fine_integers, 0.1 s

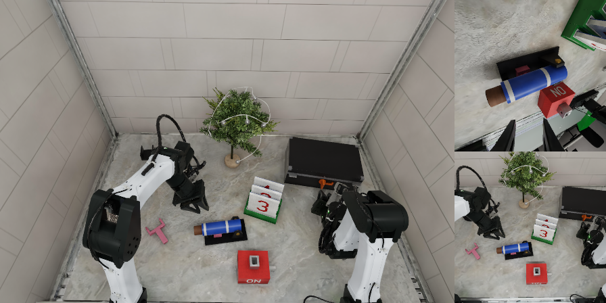R 402 -324 48, 95 -16 -27, 23 94 26, 32. L 292 128 135, -16 -46 -87, 8 -89 46, 30. Camera -129 54 922, 65 -1 -76, 0 -100 1
40221,-32362,4752,4043,18019,736,3182,29177,12776,13507,26511,531,-2407,3027

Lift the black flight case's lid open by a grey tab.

39067,-34541,6674,2776,18147,464,3250,29178,12775,13506,26512,531,-2410,3108
